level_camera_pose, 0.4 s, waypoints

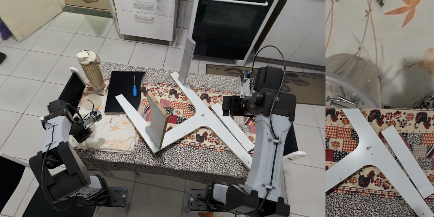R 282 582 358, 1 88 48, 100 0 -2, 92. L -326 815 356, 14 95 27, 70 10 -71, 6. Camera 891, 2 86 51, 100 -2 0
R571646339501588548600500498092 L419704339514595527570510429006

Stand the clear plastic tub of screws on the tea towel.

R571645339501588548600500498092 L420708337517596523569505428004
